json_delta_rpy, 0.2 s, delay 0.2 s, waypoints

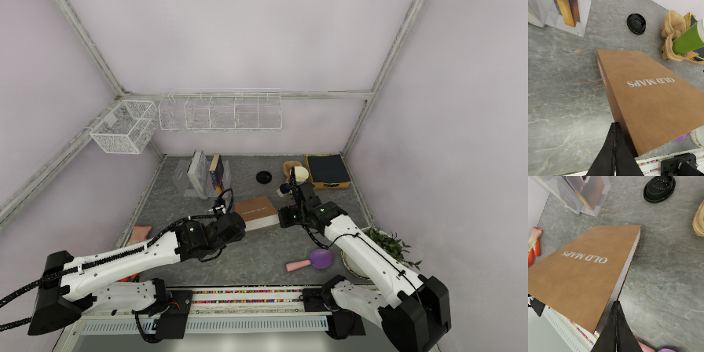R 256 -125 164, 35 48 -80, 41 -85 -33, 0. L 214 46 161, 57 -20 -80, 9 -95 31, 0. Camera -50 -64 793, 63 0 -78, -1 -100 -1

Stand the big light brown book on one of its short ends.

{"right": {"position": {"x": 50.6, "y": 49.4, "z": 70.0}, "rotation": {"roll": 7.3, "pitch": -1.8, "yaw": 6.5}}, "left": {"position": {"x": 79.6, "y": -31.0, "z": 90.0}, "rotation": {"roll": -8.3, "pitch": -2.5, "yaw": -2.7}}}
